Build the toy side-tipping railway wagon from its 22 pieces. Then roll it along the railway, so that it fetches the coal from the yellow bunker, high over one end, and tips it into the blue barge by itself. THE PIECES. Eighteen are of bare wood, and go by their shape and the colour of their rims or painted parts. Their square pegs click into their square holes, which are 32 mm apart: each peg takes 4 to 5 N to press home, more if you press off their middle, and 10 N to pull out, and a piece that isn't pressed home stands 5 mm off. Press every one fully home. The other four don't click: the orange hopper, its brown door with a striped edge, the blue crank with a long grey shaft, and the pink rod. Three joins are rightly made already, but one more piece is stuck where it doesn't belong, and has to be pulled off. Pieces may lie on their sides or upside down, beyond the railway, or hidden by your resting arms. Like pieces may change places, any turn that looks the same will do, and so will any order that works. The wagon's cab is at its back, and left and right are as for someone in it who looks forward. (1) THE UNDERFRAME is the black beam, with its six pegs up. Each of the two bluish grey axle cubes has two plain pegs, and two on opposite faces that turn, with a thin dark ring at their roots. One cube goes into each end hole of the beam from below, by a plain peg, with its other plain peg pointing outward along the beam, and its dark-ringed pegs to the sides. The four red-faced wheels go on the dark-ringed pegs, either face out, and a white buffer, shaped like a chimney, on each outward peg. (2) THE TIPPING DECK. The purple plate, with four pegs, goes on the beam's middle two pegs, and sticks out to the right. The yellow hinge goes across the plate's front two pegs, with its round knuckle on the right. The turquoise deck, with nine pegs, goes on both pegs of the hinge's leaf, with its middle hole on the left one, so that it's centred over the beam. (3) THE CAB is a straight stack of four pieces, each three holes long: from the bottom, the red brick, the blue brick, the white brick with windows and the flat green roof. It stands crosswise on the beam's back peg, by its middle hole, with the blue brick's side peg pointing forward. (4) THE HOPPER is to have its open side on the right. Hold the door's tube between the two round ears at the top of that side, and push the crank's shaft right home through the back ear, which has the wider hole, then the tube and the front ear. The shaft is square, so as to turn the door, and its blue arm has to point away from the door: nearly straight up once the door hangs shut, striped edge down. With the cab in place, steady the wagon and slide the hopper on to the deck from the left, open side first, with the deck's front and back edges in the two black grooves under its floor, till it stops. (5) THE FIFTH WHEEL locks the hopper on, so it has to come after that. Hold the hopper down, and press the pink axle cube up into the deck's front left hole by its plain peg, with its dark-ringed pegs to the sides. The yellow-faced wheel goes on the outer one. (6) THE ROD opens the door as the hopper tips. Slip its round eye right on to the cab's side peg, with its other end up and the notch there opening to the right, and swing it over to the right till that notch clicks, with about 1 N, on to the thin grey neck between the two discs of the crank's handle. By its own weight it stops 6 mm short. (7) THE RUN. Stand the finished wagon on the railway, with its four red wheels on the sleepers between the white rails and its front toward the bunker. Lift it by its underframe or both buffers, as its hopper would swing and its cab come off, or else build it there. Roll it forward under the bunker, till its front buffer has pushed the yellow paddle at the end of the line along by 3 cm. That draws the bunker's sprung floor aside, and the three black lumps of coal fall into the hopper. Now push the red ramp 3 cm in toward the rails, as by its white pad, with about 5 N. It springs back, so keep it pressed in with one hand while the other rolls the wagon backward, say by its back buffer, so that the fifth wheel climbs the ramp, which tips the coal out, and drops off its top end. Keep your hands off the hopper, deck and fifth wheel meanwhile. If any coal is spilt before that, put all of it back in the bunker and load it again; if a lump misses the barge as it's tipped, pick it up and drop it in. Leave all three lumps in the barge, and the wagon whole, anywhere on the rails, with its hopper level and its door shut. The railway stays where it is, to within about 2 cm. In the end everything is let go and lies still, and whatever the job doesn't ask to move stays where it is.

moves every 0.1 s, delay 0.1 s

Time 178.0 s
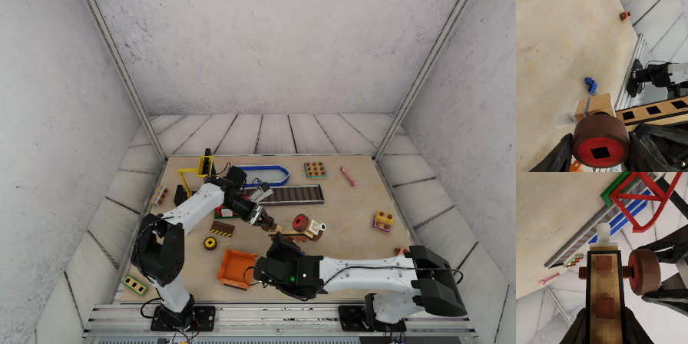C548 R518674335495543590422442524031 L509676345578558478536429440051

L505503499
L503502499
hold
hold
hold
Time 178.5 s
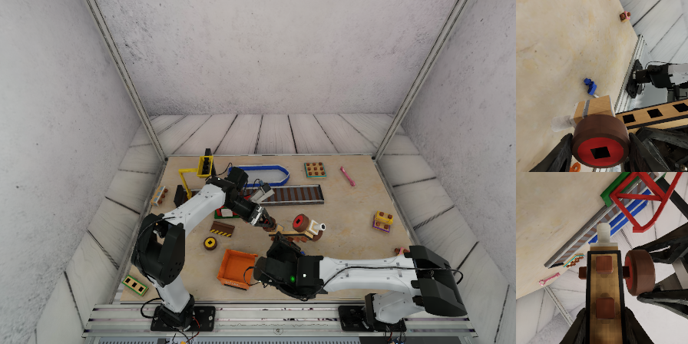C548 R518674335495543590422442524031 L510677344578558478536429440051

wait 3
R498498500500500502490 L500501500501500501490
R496496500501500504490 L500502501
R494494500501500505490 L500502501502500502490
R493492500501500506490 L500503501
R492490500502500507490 L500504501
R492490500502500507490 L499504502
R492490500502500507490 L499503502
R492490500502500507490 L499503501
R492490500502500507490 L499503501
R493491500502500506490 L499503502
R493491500501500506490 L499503501
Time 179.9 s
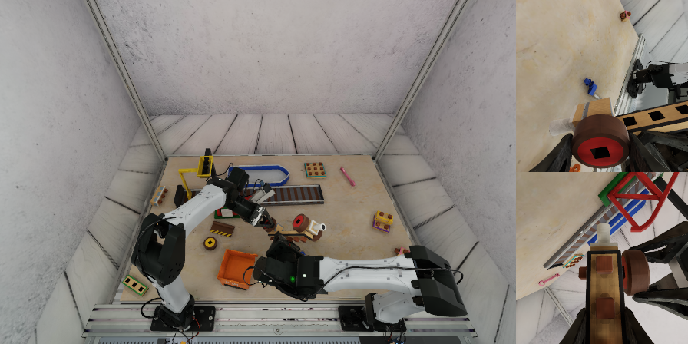C548 R517674335495543590423441523031 L510677344578558478536429440051

R493491500501500506490 L499503501
R493491500501500506490 L499503502
R494491500501500506490 L499503502
R493491500501500506490 L499503501
R493491500501500506490 L499503501
R494492500501500506490 L499503502
R493491500501500506490 L499503502
R494491500501500506490 L499503502
R493491500501500506490 L499503502
R493491500501500506490 L499503502
R494491500501500506490 L500503501
R494491500501500506490 L499503501
R494491500501500506490 L499503502
R494491500501500506490 L499503502
R493491500501500506490 L499503501
R494492500501500505490 L499503502
R494492500501500505490 L499503502
R494492500501500505490 L499503502
R496495500501500503490 L500502501
R498498501500500501490 L501500500
R494492501501500505490 L502502498500500502490
R490486501502500509490 L502504497500501502490
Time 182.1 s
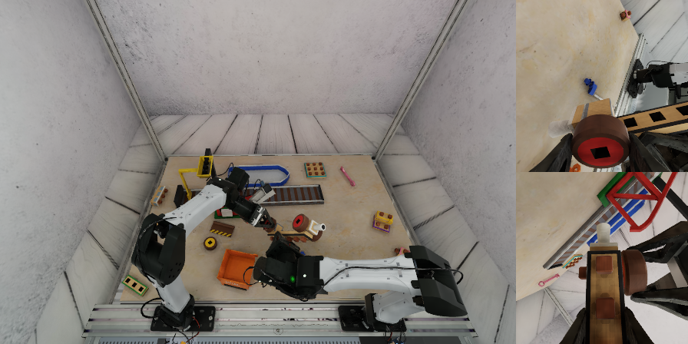C548 R517674335494542590423441523031 L510677344578559478536429439051

R484477502504501516490 L504507494499502503490
R478467503506501522490 L506511491498502503490
R472455503507502530490 L508513488496503503490
R465442503509502538490 L510516485495504503490
R466444503509502537490 L509517485495504503490
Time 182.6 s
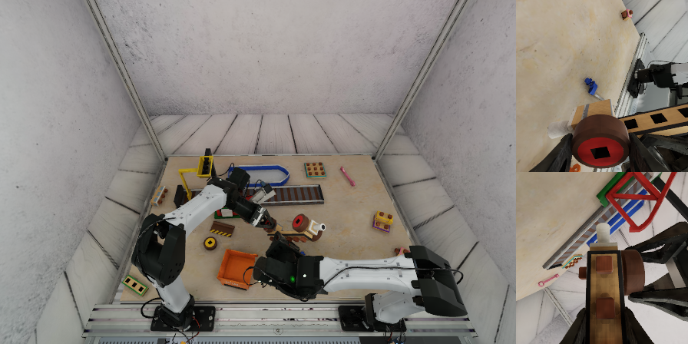C548 R517673335494542590423440523031 L510677344577560478537430439051

R467445503509502535490 L508518485495504503490
R467446503509502534490 L508518486496504504490
R468447503508502534490 L507518487496504504490
R467445503508502536490 L508517487496504503490
R467444504509502538490 L509516488497504503490
R475461503506502527490 L506512491498503502490
R484477502504501516490 L504507495499502501490
R494490501502501507490 L502503498500501501490
R503503500499501498490 L501499501502500500490
R502502500 L501500501
R502502501
R502501501
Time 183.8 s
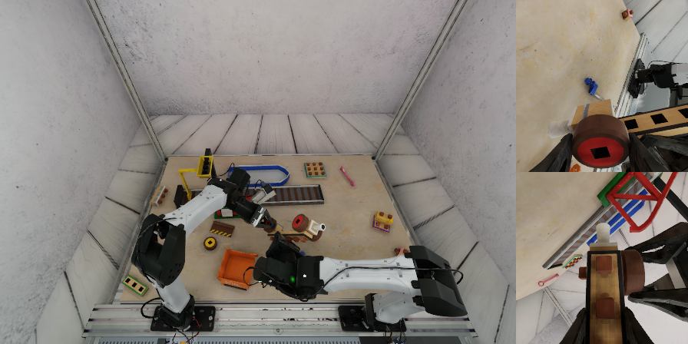C548 R517674334494543590423441523031 L511677344577560478537430440051

R502501501
R502501501
R501501501
R501501501
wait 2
L499499501
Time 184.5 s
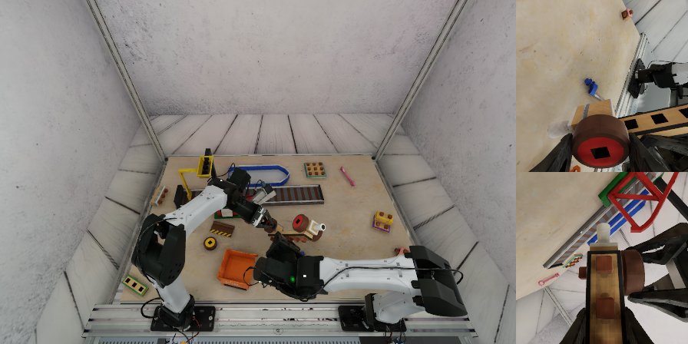C548 R517674334495543590422441523031 L511678344577560478537430439051

L499499501
L499499501
L499499501
L499499501
L499499501
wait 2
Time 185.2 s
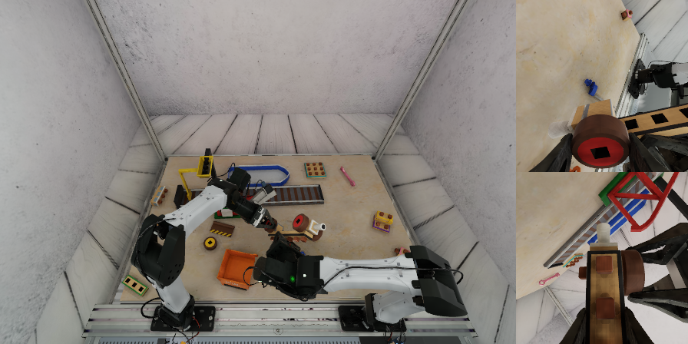C548 R517673334495543590422442524031 L511677344577560479537431438051

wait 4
R502502500500500499490 L499499501
R503504500499500497490 L500498501501500500490
R503504500499500497490 L500498501
R503504500
R503503500 L500498501
R503503500 L500498501
R503503499 L500498501
R503503499 L500498501
R503503499 L500498501
R503503499 L500498501
R503503499
R503503500
R503503500
R503503499
R503504499499500497490
R503504499499500497490
R503504499499499497490
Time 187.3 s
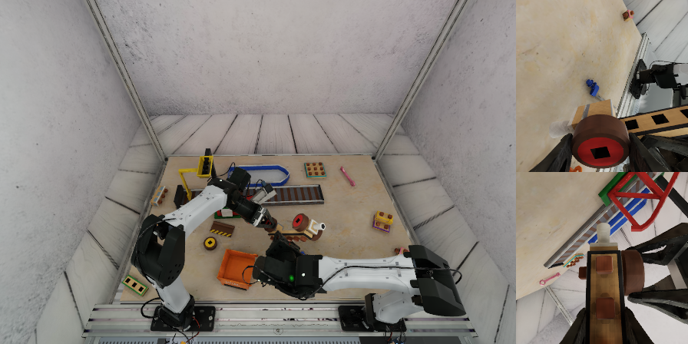C548 R517673335496543590423441524031 L511677344577561479537431438051

R503504499499499497490
R503504499499499497490
R504504499499499497490
R503504499499499497490
R503504499499499497490
R503504499499499497490
R504504499499499497490
R503504499499499497490
R503504499499499497490
R503504499499499497490
R503504499499499497490
R503504499499499497490
R503504499499499497490 L500499500500500500514
R503504499 L500499500499500500513
R503504499 L500499500499500500512
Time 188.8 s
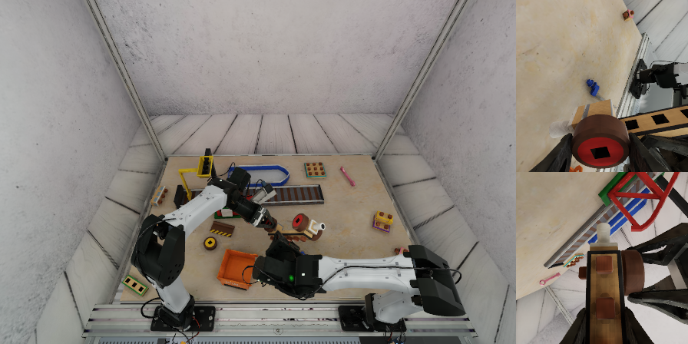C548 R517673335496543590423441524031 L511677344577561480537432437057

R504504498
R504504498 L500502497
R504504498 L500502497
R504504499 L500502497
R504504499 L499502498
R504504499 L499502498
R504504499 L499502498
R504504499 L500502497
R504504499 L500502497
R504504499 L499502497
R504504499 L499502498
R504503499 L499502498
R503502499 L500502497
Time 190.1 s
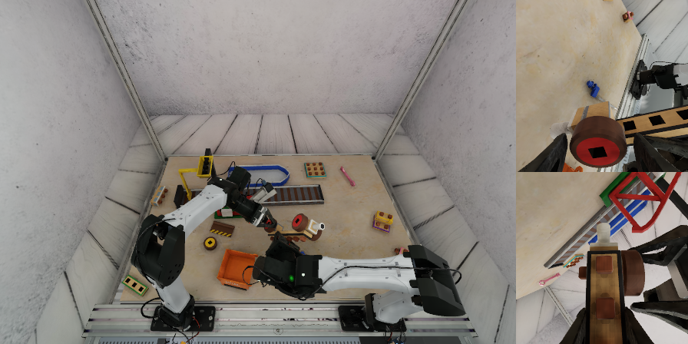C548 R517674335496544590422442524031 L511677345577561480537432437063

L500502497
L499502497
L499502498
L499502498
L500502497
L500502497
L500502497
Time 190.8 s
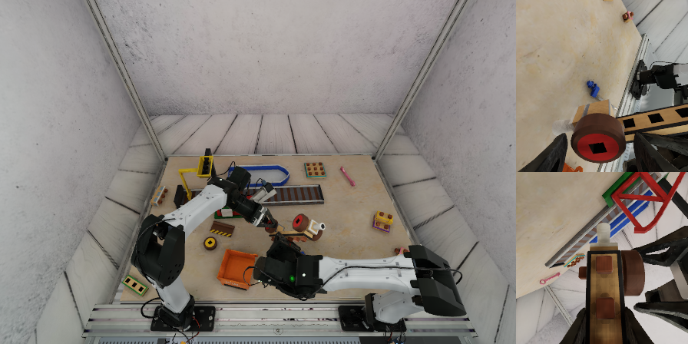C548 R518674335496544590421443524031 L511677345577561480537432437063

L499502498
L499502498
L499502498
L500502497
L497501498498500500514
L495499499499500500514
L489494501499500500507
L483489503
L471486509500496502500
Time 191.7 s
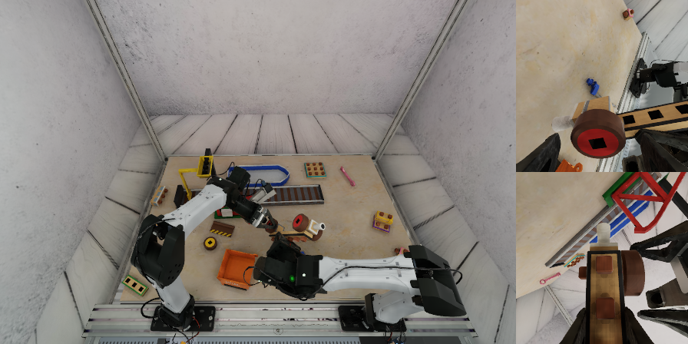C548 R518674335496544590421443524031 L510676345576561480538432437076

L463487510501494505500
L448492511501487512500
L436495513503482518500
L424498512504476523500
L416502511504473527500
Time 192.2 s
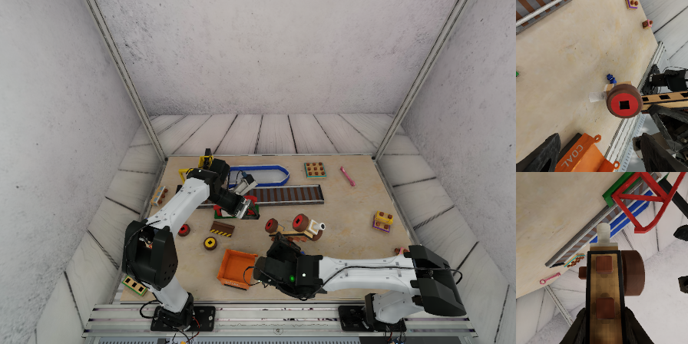C548 R518674335496544590421443524031 L492672352572570494554439442076

L412505504502470529500
L410509498499468530500
L409510488497467530500
L408510483496466529500
L412512479494467528500
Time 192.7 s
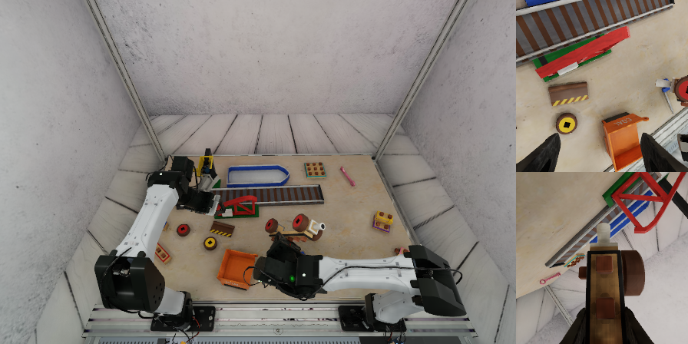C548 R518674335496544590421443524031 L459670355542588523588468465076

L417514479492468526500
L431528489488473522500
L441541499485478517500
L454561512482484512500
L462575522480487508500
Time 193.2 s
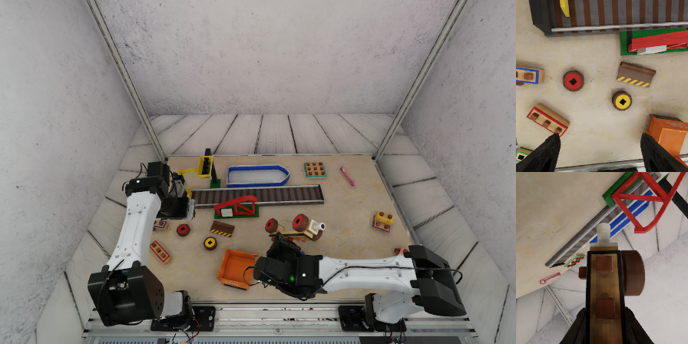C548 R518674335496544590421443524031 L432675352508597524600492498076

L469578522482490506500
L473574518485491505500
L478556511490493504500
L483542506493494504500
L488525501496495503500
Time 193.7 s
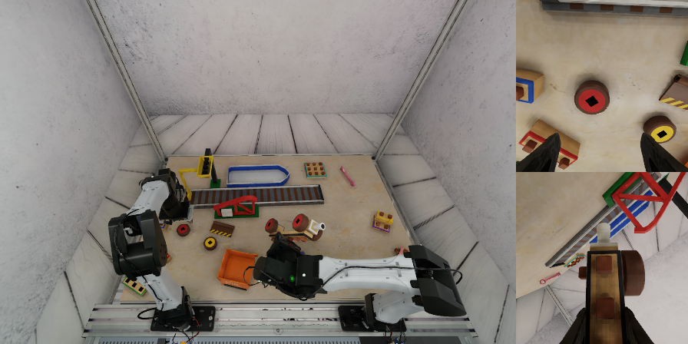C548 R518674335496544590421443524031 L423702360502600502600498507076

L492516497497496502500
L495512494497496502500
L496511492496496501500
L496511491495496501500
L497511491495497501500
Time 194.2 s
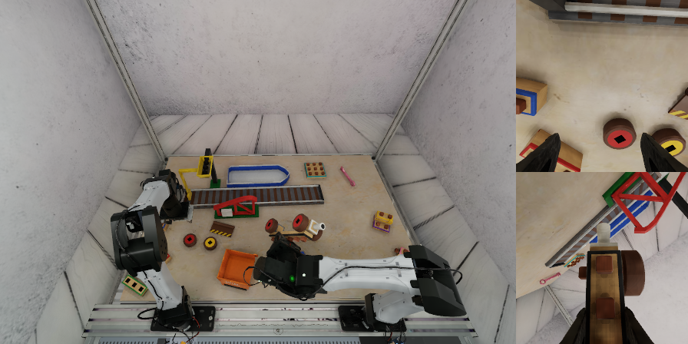C548 R518674335496544590421443524031 L421704362500600503600499508076

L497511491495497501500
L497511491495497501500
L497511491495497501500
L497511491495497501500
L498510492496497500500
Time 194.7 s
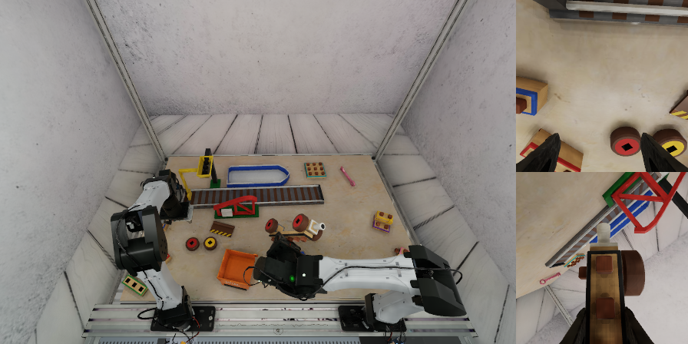C548 R518674335496544590421443524031 L421705361500600502600500509076

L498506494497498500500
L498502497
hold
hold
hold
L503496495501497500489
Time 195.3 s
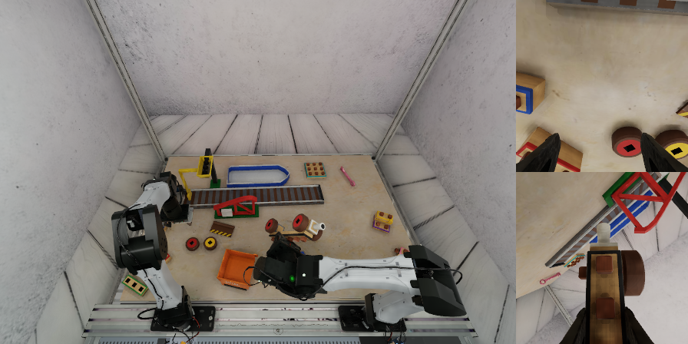C548 R518674335496544590421443524031 L420707360500600499599501510076

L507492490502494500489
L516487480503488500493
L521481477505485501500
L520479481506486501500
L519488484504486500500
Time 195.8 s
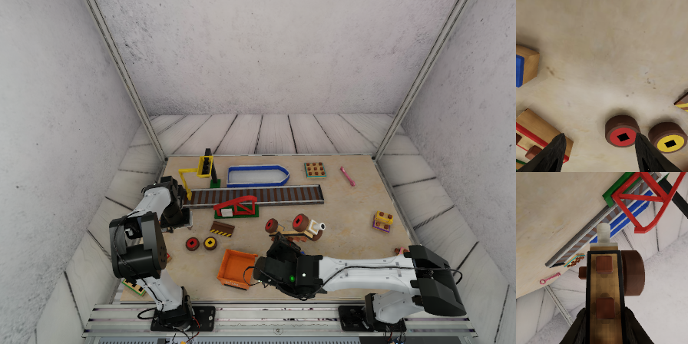C548 R518674335496544590421443524031 L423705353499600500598501522066

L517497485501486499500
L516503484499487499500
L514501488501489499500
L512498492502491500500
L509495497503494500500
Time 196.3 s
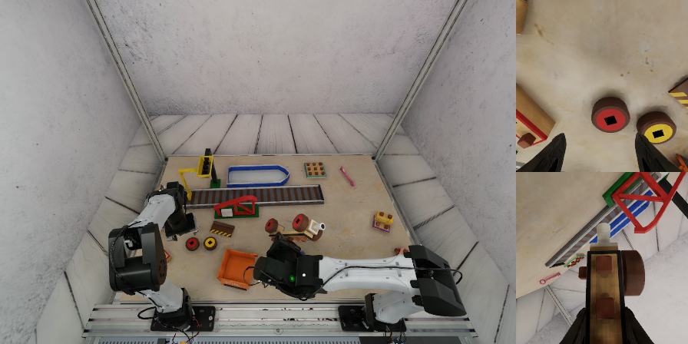C548 R518674335496544590421443524031 L429706346500600498593501537066

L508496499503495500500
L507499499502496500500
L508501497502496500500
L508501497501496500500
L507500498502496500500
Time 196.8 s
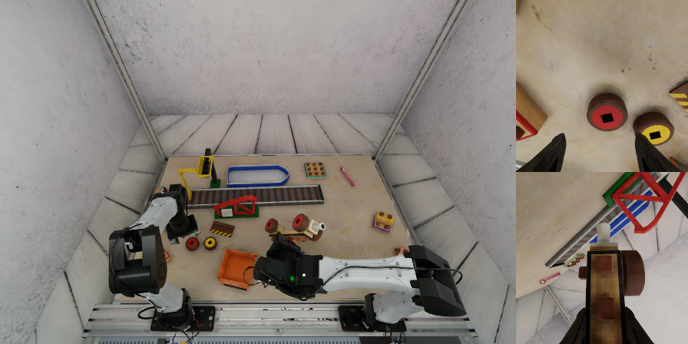C548 R518674335496544590421443524031 L430707345500600498590501543066

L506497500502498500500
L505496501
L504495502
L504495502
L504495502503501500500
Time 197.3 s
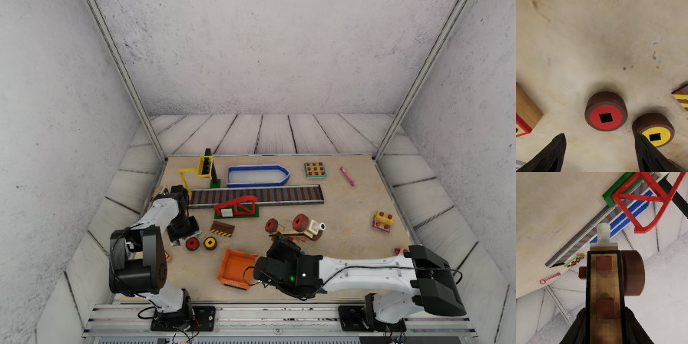C548 R518674335496544590421443524031 L431708344500600497588502547065

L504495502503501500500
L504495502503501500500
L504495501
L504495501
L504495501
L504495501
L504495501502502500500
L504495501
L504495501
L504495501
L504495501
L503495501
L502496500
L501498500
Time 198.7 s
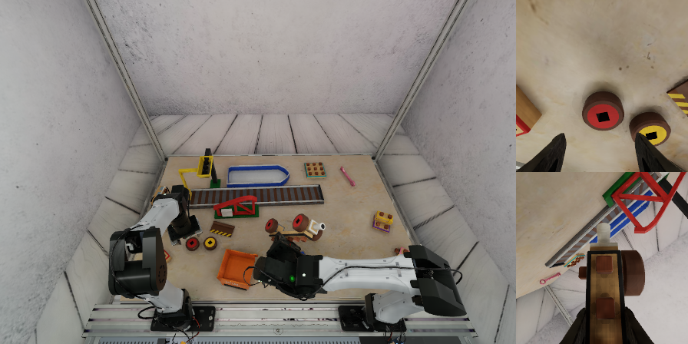C548 R518674335496544590421443524031 L432707345499600499589501546065

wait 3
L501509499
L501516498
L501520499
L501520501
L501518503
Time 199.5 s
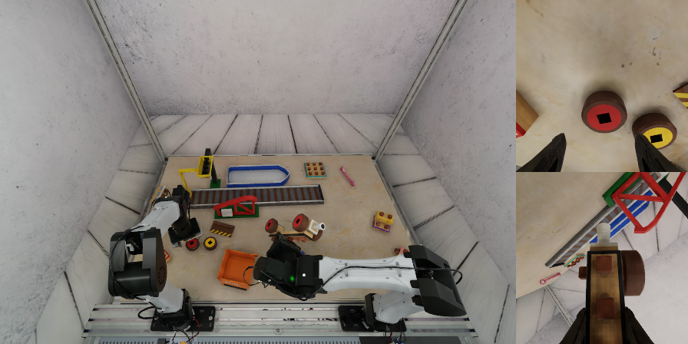C548 R518674335496544590421443524031 L432710343499600498589501546065

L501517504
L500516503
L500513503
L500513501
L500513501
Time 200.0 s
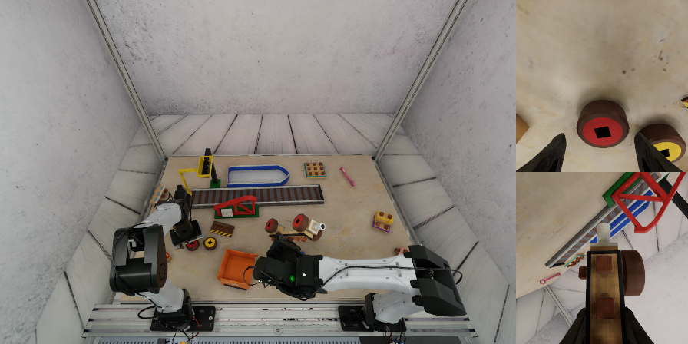C548 R518674335496544590421443524031 L432714344499600499589501545065

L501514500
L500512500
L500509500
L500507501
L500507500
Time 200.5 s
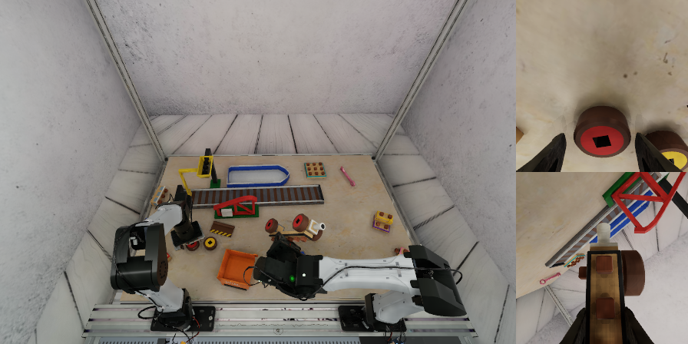C548 R518674335496544590421443524031 L432716344499600500589501545065

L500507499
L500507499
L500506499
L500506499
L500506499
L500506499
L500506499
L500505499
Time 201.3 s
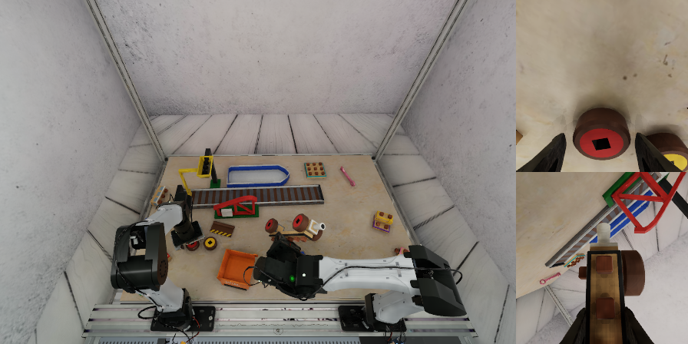C548 R518674335496544590421443524031 L432717344499600499589501545065

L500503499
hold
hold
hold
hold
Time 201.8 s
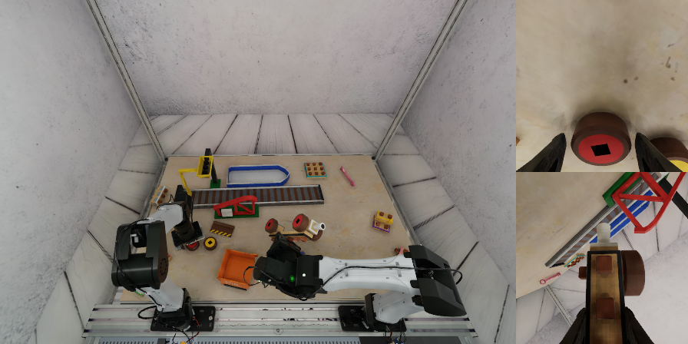C548 R518674335496544590421443524031 L432718345499600499589501545065

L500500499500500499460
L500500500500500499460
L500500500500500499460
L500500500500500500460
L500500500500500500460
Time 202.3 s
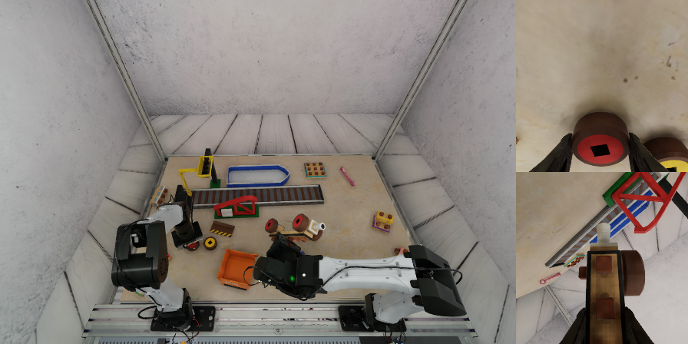C548 R518674335496544590421443524031 L432718344500600499589501545051

hold
R499500500500502504490
R499500500500504508490 L500500501
R498499500499508518490 L500496501
R498499500498512527490 L500493501
R497498500497516536490 L500484501
R495498500497519543490 L501475501
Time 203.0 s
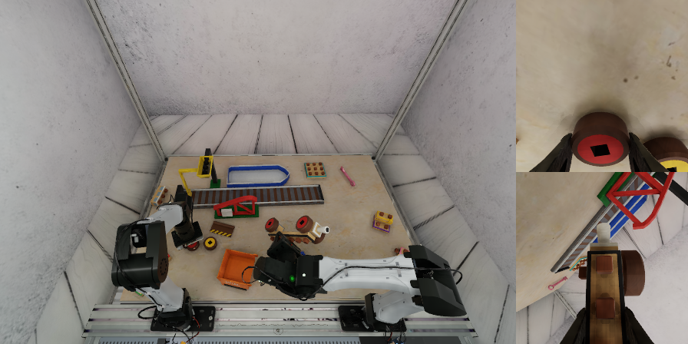C548 R518674335496544590432433530031 L432718344500600499589501545051

R494498500496521547490 L511465507503497495490
R493497499496521549490 L520457512506495492490
R493497499496521550490 L542453515507491483490
R492497499496521550490 L558451516507487476490
R491496499495521551490 L573447513504485469490
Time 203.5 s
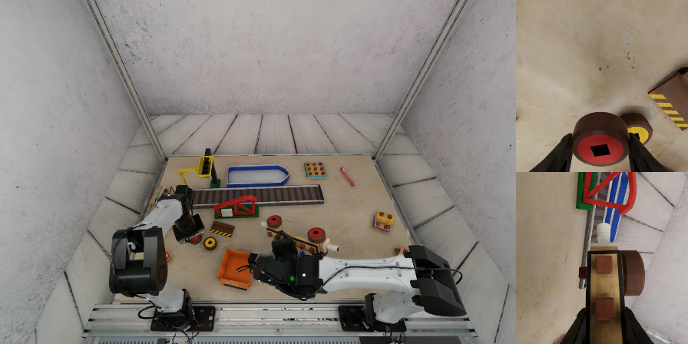C548 R518675335495544589483411543031 L439707348508600503587492549051

R491496499495521551490 L579444510502483465490
R490496499495521551490 L584441505497484462490
R490496499495521552490 L585439501492484460490
R489495499495521552490 L587439496485486459490
R488495498494521552490 L588440493479488458490
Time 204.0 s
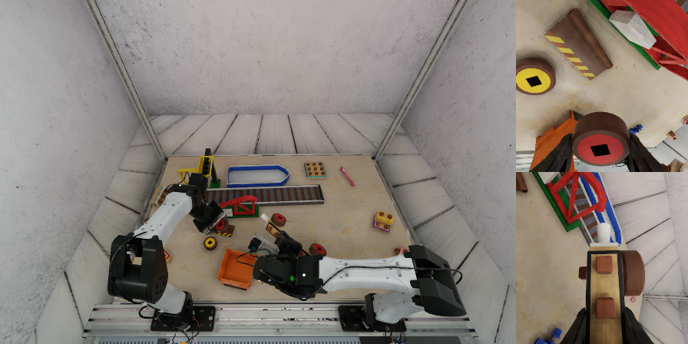C548 R518675334493544589543420543031 L468690351545589506567461563051

R488495498494521552490 L583443488474491460490
R488494498494521552490 L576447485470494463490
R487494498494521552490 L558454487474496471490
R487495498494520552490 L544459491480498477490
R487495498494520552490 L526469495488498484490
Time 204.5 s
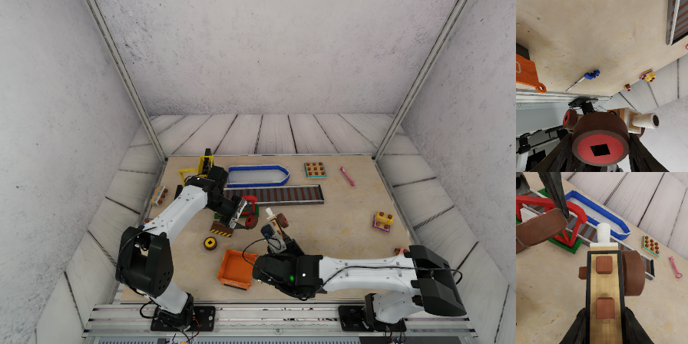C548 R517675334491544589587460528031 L495675346576564489545461580051

R487495498493520552490 L515477498493499489490
R487495498493521552490 L509483500497500492490
R487495498493521552490 L507485501499500494490
R487494498493520550490 L506486502500501495490
R487495498493518547490 L506487502501501495490
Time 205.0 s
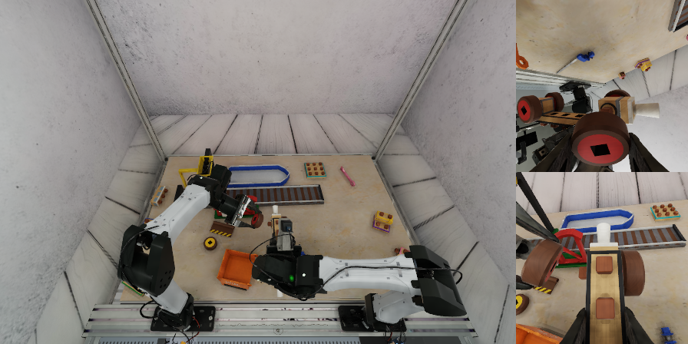C548 R515674334489543590599515505031 L499671345581557485540466585051

R488496498494514539490 L506487502502501495490
R488495498496511531490 L505488501501501496490
R489495499497507521490 L505488501501501496490
R490496499498504514490 L505488501501501496490
R490496499499502510490 L505488501501501496490
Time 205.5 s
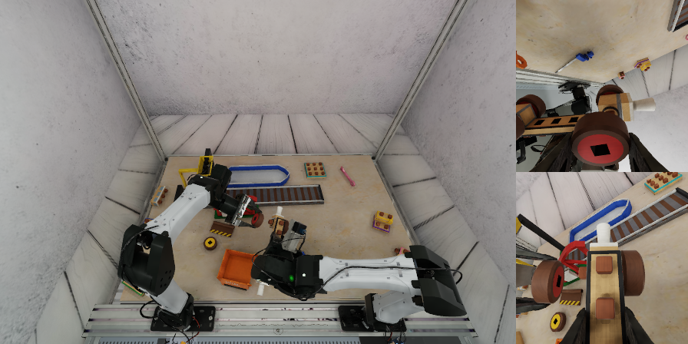C548 R514674333488543590587548489031 L499671346581557485540466585051

R490496499499501507490 L505488501502501496490
R490496499499500506490 L505488501502501496490
R491496499499500505490 L505488500502501496490
R491496499499500505490 L505488500502501496490
R491496499499500505490 L505488500502501496490
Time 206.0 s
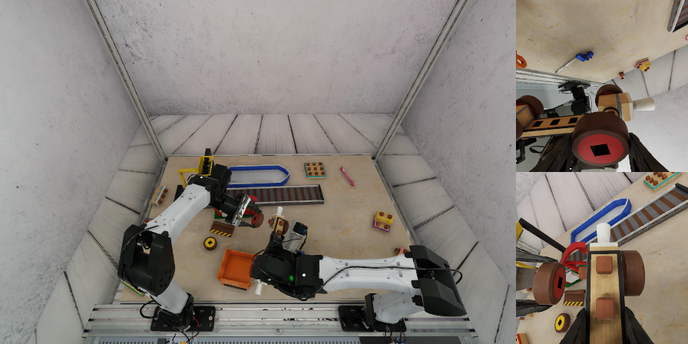C548 R514674333488543590585551487031 L499671346581557486539466585051

R491496499499500505490 L505488500502502496490
R491496499499500504490 L505488500502502496490
R491496499500500504490 L505488500502502496490
R491496499500500504490 L505488500502501496490
R492497499500500504490 L505488500502501496490
